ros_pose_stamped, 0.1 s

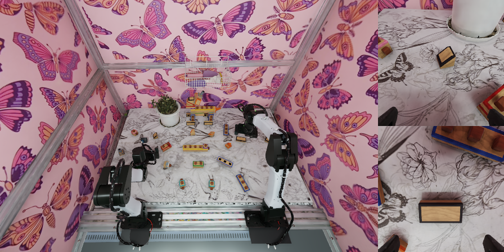R 457 -282 69, 19 -5 -98, -23 -97 0, 86. L 379 310 64, 90 -3 -44, -2 -100 2, 91. Camera -121 59 908, 62 1 -79, -1 -100 -2
right_pose: {position: {x: 0.4575, y: -0.2821, z: 0.0687}, orientation: {x: 0.988, y: -0.115, z: 0.099, w: 0.013}}
right_gripper: {position: 0.0859}
left_pose: {position: {x: 0.3789, y: 0.3103, z: 0.0641}, orientation: {x: 0.848, y: -0.003, z: 0.529, w: 0.016}}
left_gripper: {position: 0.0912}

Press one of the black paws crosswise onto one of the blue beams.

right_pose: {position: {x: 0.4564, y: -0.2822, z: 0.0690}, orientation: {x: 0.989, y: -0.115, z: 0.094, w: 0.013}}
right_gripper: {position: 0.0854}
